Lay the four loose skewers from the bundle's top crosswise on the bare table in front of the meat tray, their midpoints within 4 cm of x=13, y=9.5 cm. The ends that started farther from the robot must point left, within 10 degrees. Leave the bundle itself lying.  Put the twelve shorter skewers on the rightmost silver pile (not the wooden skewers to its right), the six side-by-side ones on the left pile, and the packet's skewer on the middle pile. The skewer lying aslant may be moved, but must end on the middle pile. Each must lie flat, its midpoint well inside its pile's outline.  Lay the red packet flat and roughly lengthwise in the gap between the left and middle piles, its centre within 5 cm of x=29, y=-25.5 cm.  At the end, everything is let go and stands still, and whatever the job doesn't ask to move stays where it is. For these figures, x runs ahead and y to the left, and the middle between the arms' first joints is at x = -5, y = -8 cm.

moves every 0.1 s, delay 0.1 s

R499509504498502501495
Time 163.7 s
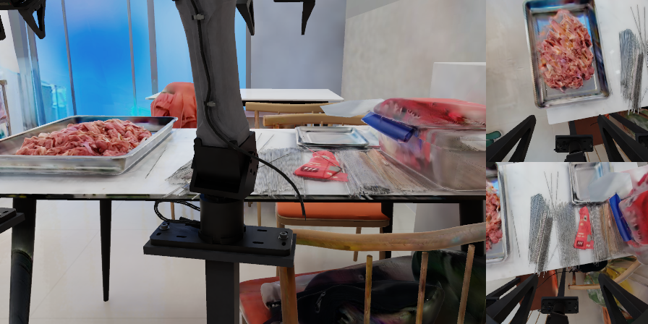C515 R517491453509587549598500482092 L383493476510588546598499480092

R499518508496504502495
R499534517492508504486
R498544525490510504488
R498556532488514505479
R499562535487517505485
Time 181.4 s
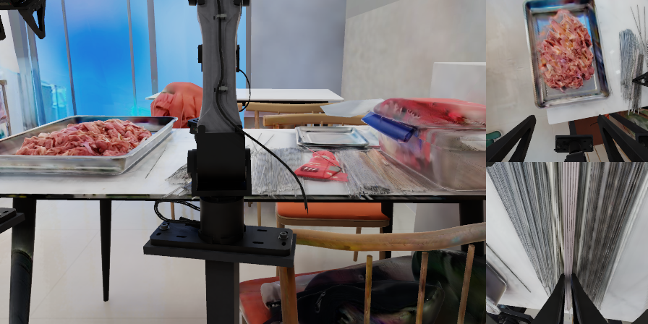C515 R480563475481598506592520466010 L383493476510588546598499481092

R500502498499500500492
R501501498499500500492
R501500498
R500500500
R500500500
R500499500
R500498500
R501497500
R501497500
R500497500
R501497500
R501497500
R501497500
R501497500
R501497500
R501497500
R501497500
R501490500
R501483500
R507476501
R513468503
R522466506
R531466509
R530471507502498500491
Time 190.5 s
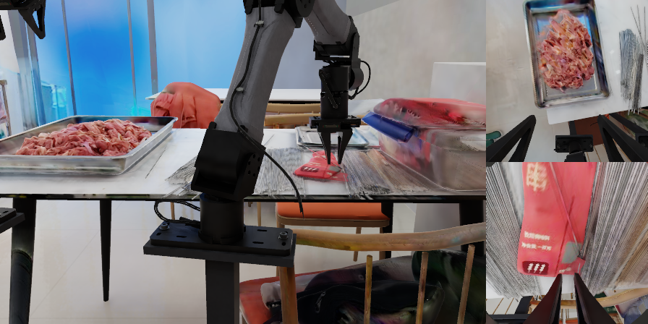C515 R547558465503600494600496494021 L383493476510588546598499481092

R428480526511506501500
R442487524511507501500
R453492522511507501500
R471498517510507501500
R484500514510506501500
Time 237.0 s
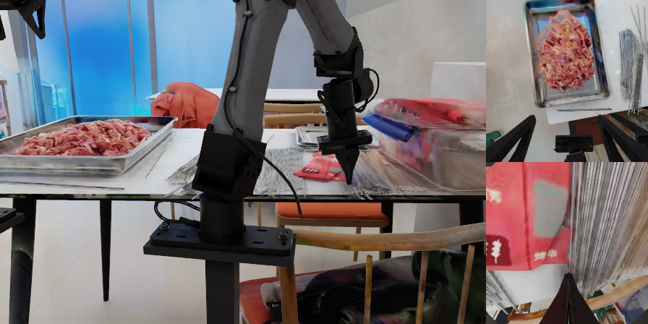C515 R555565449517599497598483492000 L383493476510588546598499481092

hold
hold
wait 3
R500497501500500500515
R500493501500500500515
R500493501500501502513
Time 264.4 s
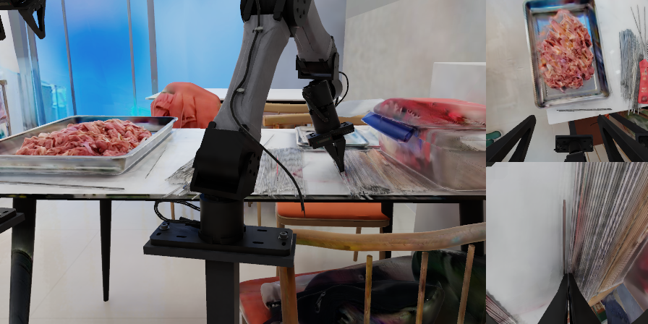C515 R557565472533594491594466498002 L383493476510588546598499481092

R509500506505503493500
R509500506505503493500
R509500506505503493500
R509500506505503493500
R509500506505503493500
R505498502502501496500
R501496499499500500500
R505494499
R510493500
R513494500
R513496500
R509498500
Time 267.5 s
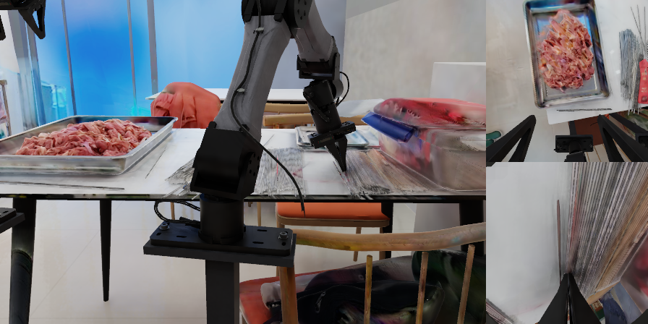C515 R558565472535593489594465498002 L383493476510588546598499481092

R489504500
R489504499
R489504499
R489504500
R489504500
R489504499
R487504500
R485504500
R483504501
R482504501
R480504501
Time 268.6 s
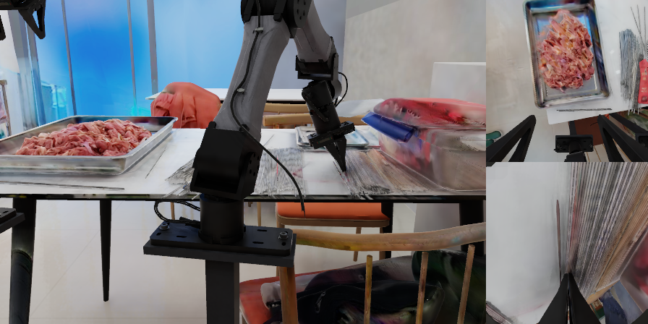C515 R558565472536593489593463497001 L383493476510588546598499481092

R479504501
R479504501501499503500
R480504501501499504500
R481500501502499504505
R482496501502499504505
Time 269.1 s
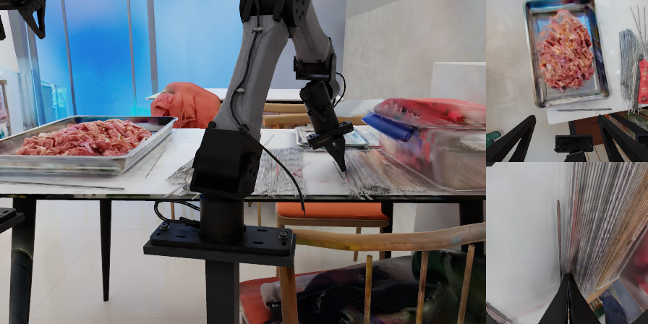C515 R558565472538592488592462497001 L383493476510588546598499481092

R488494500501499504500
R494493499501499504500
R503494499502499504500
R511495498502499504500
R511496499502499503500
R510497500
R509499500
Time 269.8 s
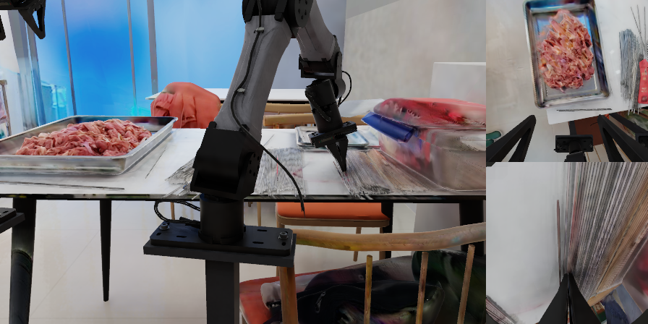C515 R558565472532594491595468498002 L383493476510588546598499481092

R509500501
R507501501500501497500
R505502501500501497500
R501502501500501497500
R497502502500501497500
R495502502500501497500
R494503501500501497500
R493503500500502497500
R491503501500502497500
R490503501500502497500
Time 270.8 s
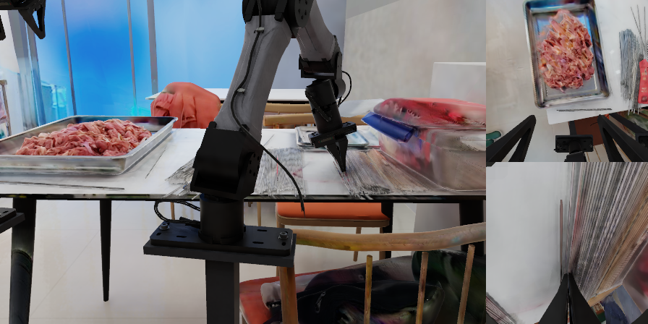C515 R558565472532594491595468499002 L383493476510588546598499481092

R489503501
R487503501
R486503500
R485503501
R483503501
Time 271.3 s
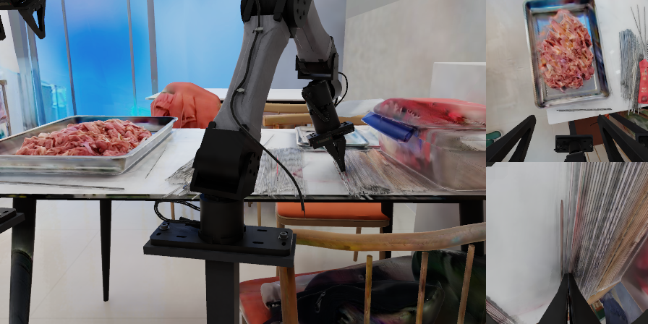C515 R557565472535593489593465498002 L383493476510588546598499481092

R482504501
R480504501
R480504501501500503500
R480504501501499503500
R481504501501499504500
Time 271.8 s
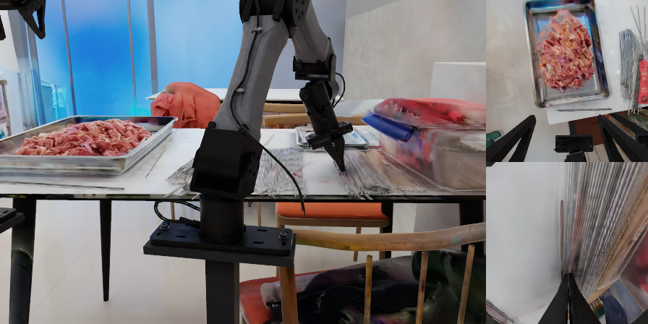C515 R557565472537592489593462497002 L383493476510588546598499481092

R481504501501499504500
R481503501502499504500
R481504501502499504500
R481504501501499504500
R481504501501499504500
R481503501501499504500
R479503501501499504500
R477503501501499504500
R475503501501499504500
R473503501501499504500
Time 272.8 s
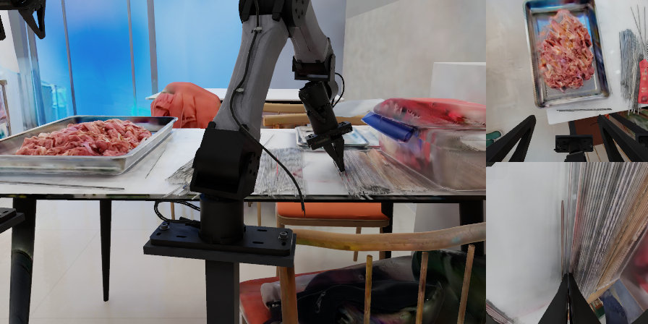C515 R557565472538592489592461497002 L383493476510588546598499481092

R473503501501499505500
R473503501501500505500
R474503501501500505500
R474503500501500505500
R475503500501499505500
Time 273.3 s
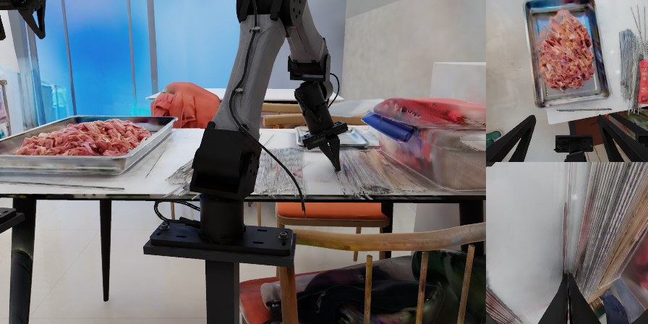C515 R555565473539592489592461497002 L383493476510588546598499481092

R477503499501499505500
R479500499501499505500
R481497498501500505500
R483495495502500509506
R486492492503501513506
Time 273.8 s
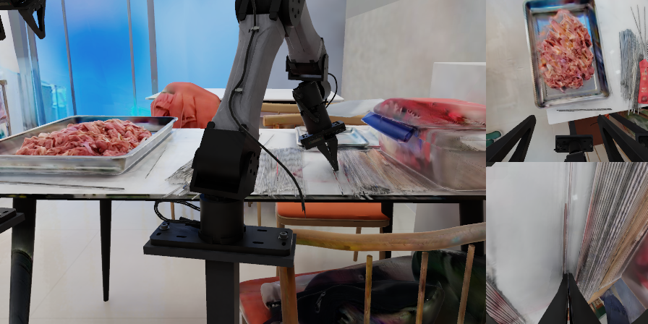C515 R554565473538592489592461497002 L383493476510588546598499481092

R489489488504502518507
R492486486505502521505
R495483483505501523507
R497479484505501521505
R498479489506500517505
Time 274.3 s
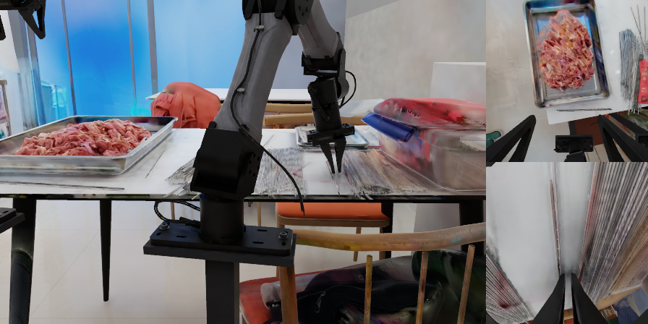C515 R553565469517598492598482492011 L383493476510588546598499481092

R498480493506499513500
R496486495505498510500
R497490495504498508500
R498490498503498504500
R499490500503498502500
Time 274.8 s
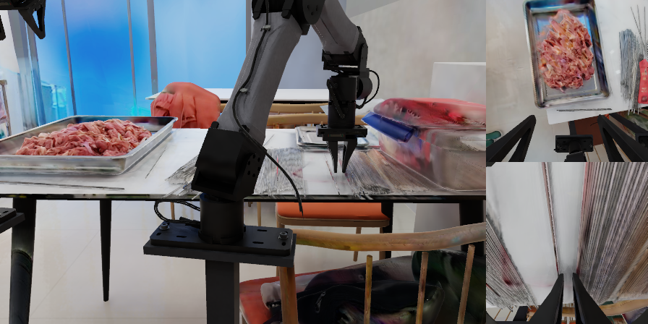C515 R554564465500600495599500490015 L383493476510588546598499481092

R499490502
R499490502
R500490502
R500490501
R501490501
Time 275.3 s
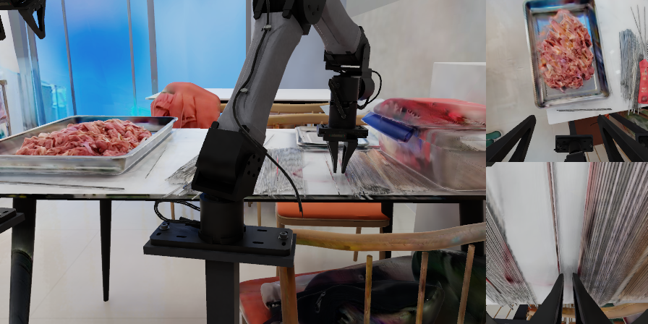C515 R553564464498600496600502491015 L383493476510588546598499481092

R501490502
R502490502
R502491502
R502493502
R501496501
